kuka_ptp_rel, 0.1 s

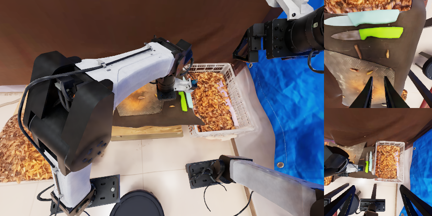R joints -12 76 99 -84 -7 -12, 274 -269 331, 49 2 -87, 3 -100 -1, 95. L joints -44 123 99 -60 0 48, 315 -76 73, 8 -8 -99, -100 4 -8, 26. Camera 60 8 549, 39 -12 -91, -14 -99 7

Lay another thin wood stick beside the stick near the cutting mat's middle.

L: PTP_REL {A1 -1.23, A2 1.58, A3 1.47, A4 -0.55, A5 0.07, A6 -1.15}
L: GRIP(27.7)
